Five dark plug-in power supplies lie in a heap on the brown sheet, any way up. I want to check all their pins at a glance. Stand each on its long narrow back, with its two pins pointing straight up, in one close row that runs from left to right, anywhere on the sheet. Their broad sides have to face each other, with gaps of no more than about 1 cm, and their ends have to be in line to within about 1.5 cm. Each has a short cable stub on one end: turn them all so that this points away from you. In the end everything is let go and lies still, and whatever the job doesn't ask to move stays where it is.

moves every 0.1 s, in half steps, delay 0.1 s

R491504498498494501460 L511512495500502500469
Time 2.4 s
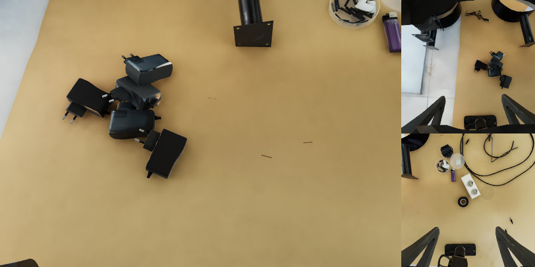C567 R590602316502590543600500496094 L412600321503588547600500495094

R482510497496490499460 L524522489501504502469
R472516495492482500473 L537534484501506502484
R462522492489476499493 L547528481507506504500
R458524489487470499500 L545524481509504504500
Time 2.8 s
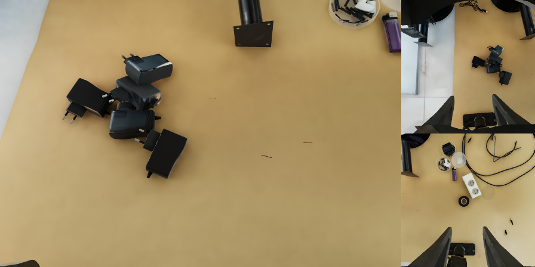C567 R587603316500591541600499502049 L418607318505591542599499489063

R455528487485470500500 L543524484512504505500
R455528486484468500500 L540526487511502503500
R454530484482468503500 L542530488511502503500
R453530482482468503500 L540528489511500503500
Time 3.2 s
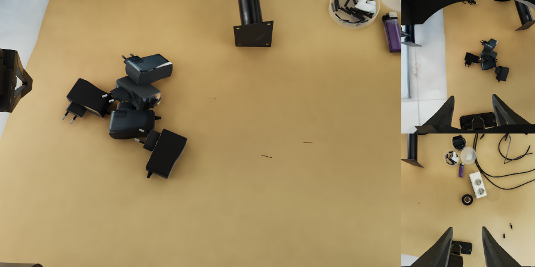C567 R582606316497593537599497517049 L427615314506591541598502482063

R451532480483466505500 L541528491511500503500
R447530479483466507500 L541528491511500503500
R447530479484466509500 L541528491511500501500
R447530479484466509500 L541530491511500501500
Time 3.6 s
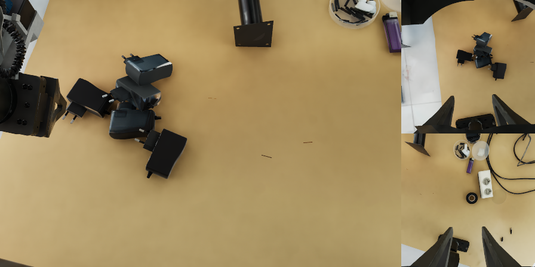C567 R576609315492595531595498531049 L435623310507591540597504475063

R446530477484466509500 L540530493511498501500
R446528477484466509500 L542530493513498501500
R446528477484466509500 L542530493513498501500
R448528477484466511500 L542530495512498499500
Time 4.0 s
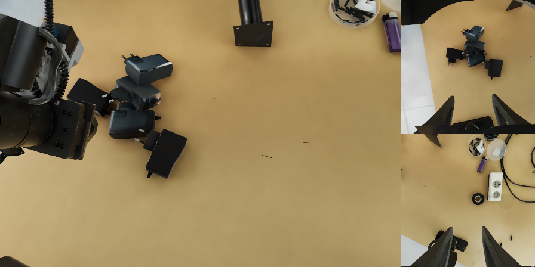C567 R570612314487596526589500546049 L443632307506592539595506470063

R447528475484466511500 L540528495512498499500
R447528475484464511500 L543530497512498499500
R446526476485464512500 L543532497510500499500
R446526477485464512500 L545536498510500499500
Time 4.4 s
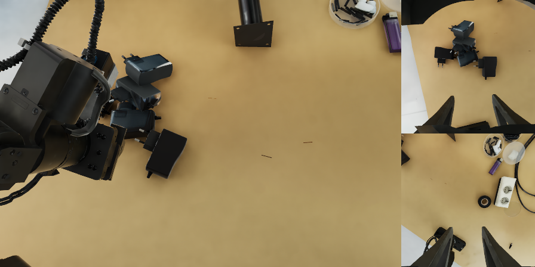C567 R564616313481596519581504559049 L450639303507591540593508464063

R446526477485466512500 L543540498508500500500
R446526477487466514500 L545544498508500500500
R446524477487466514500 L546544500508500498500
R449522479490466515500 L546542502508500498500
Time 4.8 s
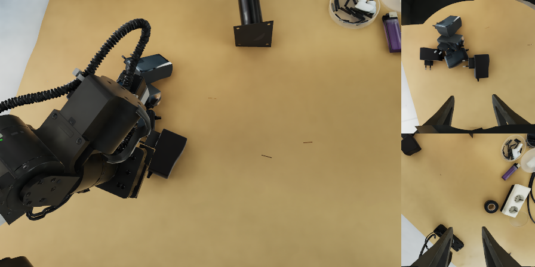C567 R559619311477596512572508569049 L456646301508591540591510460063

R450520483490468515500 L541538505508498498500
R456516485491474513500 L533528507508498498500
R456516485491474513500 L524522512510496497500
R456516485494474514500 L518518514508496498500
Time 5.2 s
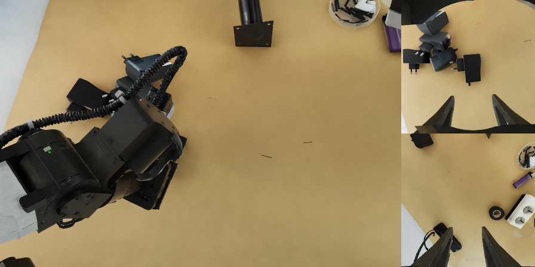C567 R553622310472596506560512579048 L463654299509591540590510457063

R460516484494478514500 L511514511508498498500
R467512484493482512500 L508514512505496503500
R472506487492486510500 L504512513502496506500
R474506488492488510500 L502514514500494506500
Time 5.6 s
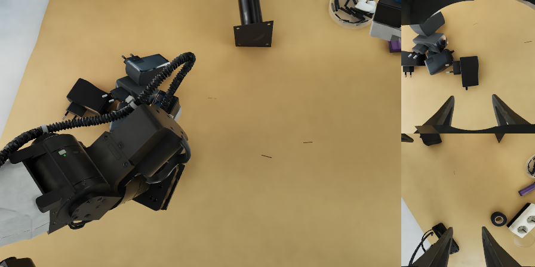C567 R550624309470595503554514583048 L464656300509591540590511457063

R476506488492490510500 L502510516500494506500
R476504488492490510500 L503504518502494506500
R477504485492490510500 L505502519501494504500
R479504485492492508500 L505494519504494501500
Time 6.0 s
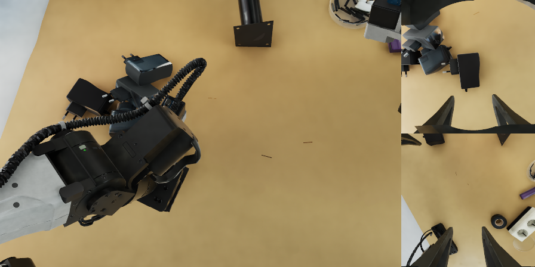C567 R549624310468595502550515585048 L463661299503593536589514456063

R482504486492494508500 L508484521506494498500
R482504486492494508500 L508480521508494498500
R484504486492496508500 L508480521508494498500
R484504486491496507500 L505482519508494498500
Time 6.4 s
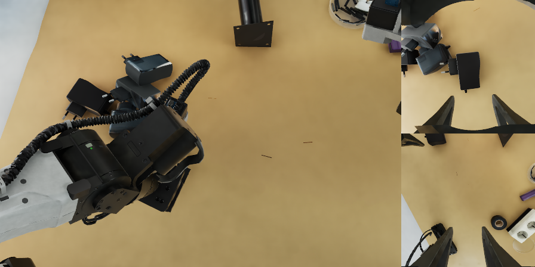C567 R548625310467594502549515586048 L464662300503593536589514456063

R487504489491496507500 L505482519508494498500
R490502492495498504500 L504484515506494498500
R496500493 L501490510504496499500
R500498494 L499496504
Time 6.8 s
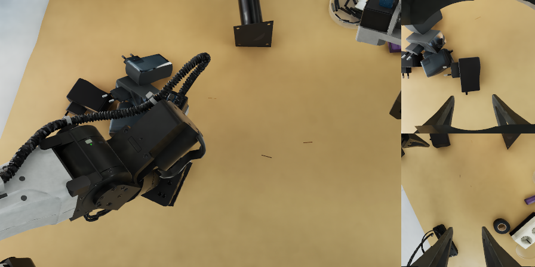C567 R546625309465594500547518586048 L465659302503592539590514458063

R500498494
R503498495
R503498495
R503500495
R503498495
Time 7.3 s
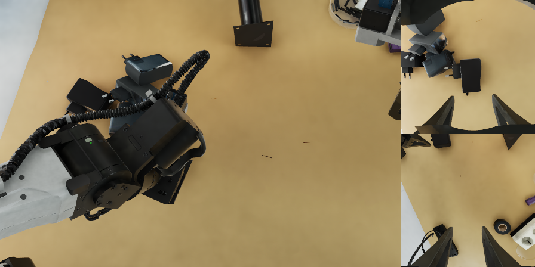C567 R546625309465594499547519586048 L465659302503592539590515459063

R501498498
hold
hold
hold
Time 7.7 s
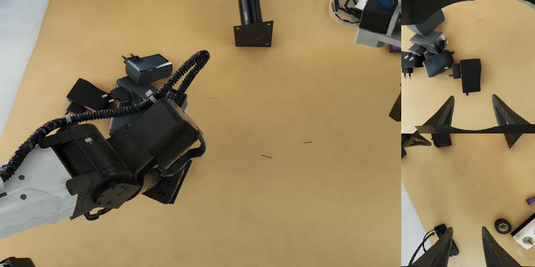C567 R546625308465594498547519586048 L465659302503592539590515459063

hold
L497520505493496506500
L496536509489492511500
L498534509489492511500
L498532509490492509500
L498524509492494508500
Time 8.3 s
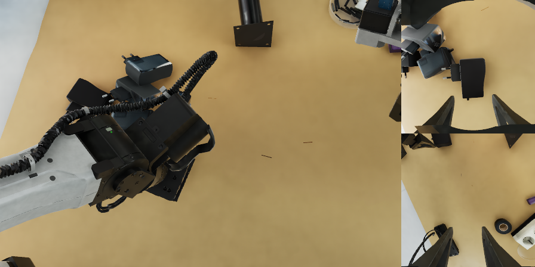C567 R546625308465594498547519586048 L464665304495594534590518461063

L498526507492494508500
L497526505492496508500
L497522503493496506500
L497518503495496505500
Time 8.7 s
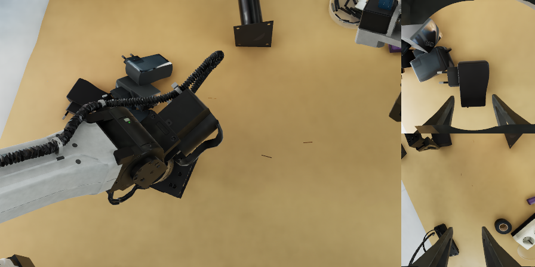C567 R546625308465594498547519586048 L463669305490595529590521463063

L497516503495496505500
L497518503495498505500
L497516503495498505500
L496512501
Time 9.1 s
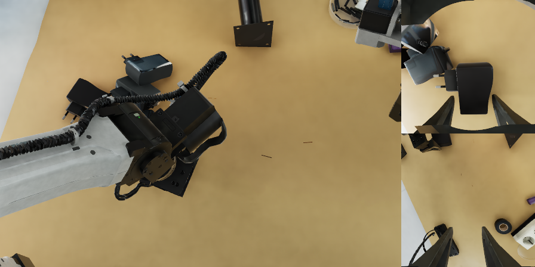C567 R546625308465594498547519586048 L463671305487595527590523463063

L501506502
hold
hold
hold
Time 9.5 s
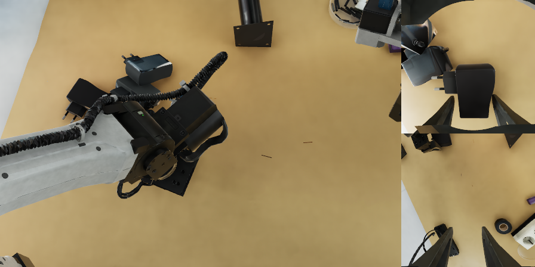C567 R546625308465594498547519586048 L463672306486595526590523463063

hold
L498502499498500501495
L499502498500500500495
L500500500500500500492
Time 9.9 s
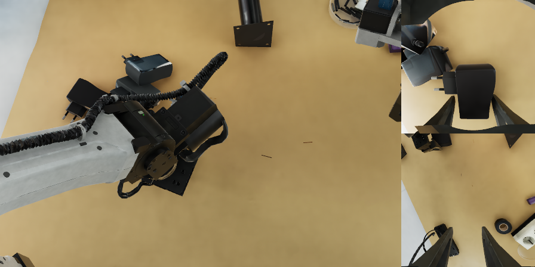C567 R546625308465594498547519586048 L463672306486595526590523464059

L499500498500500500492
L499500498500500500492
L499500498500500500492
L499500498500500500492
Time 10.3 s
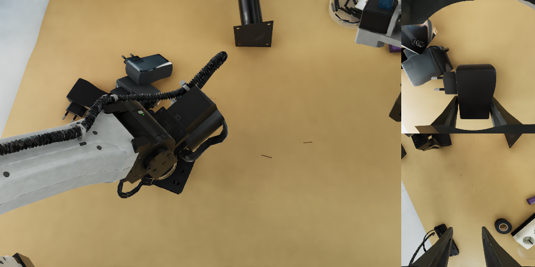C567 R546625308465594498547519586048 L463672306486595526590523464047

L499500498500500500492
L499500498500500500492
L499500498500500500492
L499500498500500500495
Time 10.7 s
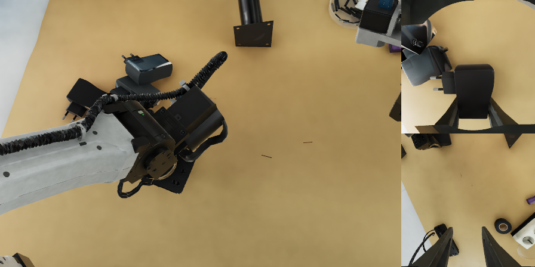C567 R546625308465594499547519586048 L463672306486596526590523464043

L499500498500500500495
L500482500505500495506
L500464500511500489500
L502438499517500479500
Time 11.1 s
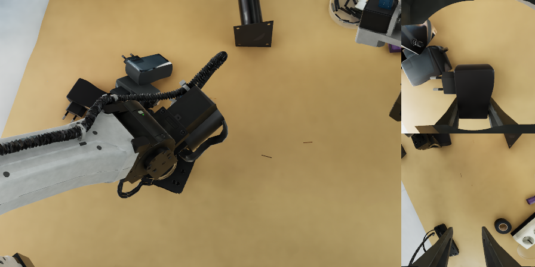C567 R546625308465594499547519586048 L463671306487595527590523464043

L500420500524500473500
R487506504497500505500 L508430500523516479500
R475512507496498509500 L518450497522530490500
R458520512492498517500 L537472498524542497500
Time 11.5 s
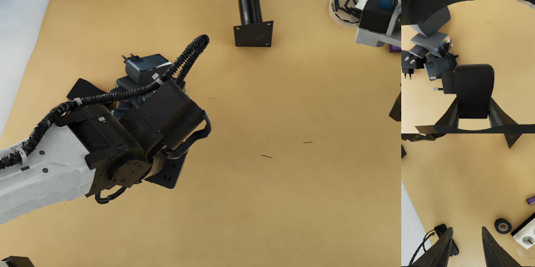C567 R546625308465594498547519586048 L464660307500592538592515464043

R443528518488498524500 L554480502527550501500
R434536522485498529500 L569480508533554499500
R428544524482498532500 L575476515539552498500
R427546522482498532500 L556478516536572517500
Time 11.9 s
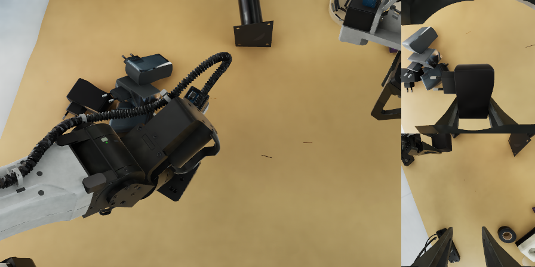C567 R539627311457590495544525586048 L472659305509588546580521444043

R426546518480498532500 L536480517533592539500
R426546516480498532500 L519484516532606556500
R428546516480500532500 L511488511531616566500
R427548514479500535500 L508490508530620571500
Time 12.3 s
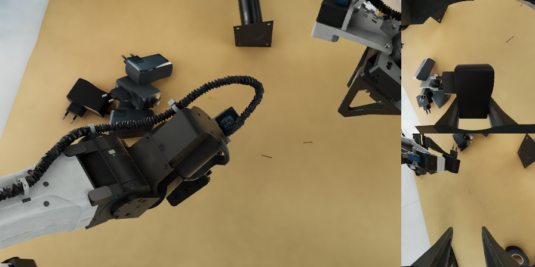C567 R531631313448585490539534585048 L476658307513585551549539422043

R427548512479498535500 L508492506528624573500
R428548509479498535500 L531492506534604555500
R429548507480498534500 L554490506539584535500
R447538502485498527500 L550490507531556516500
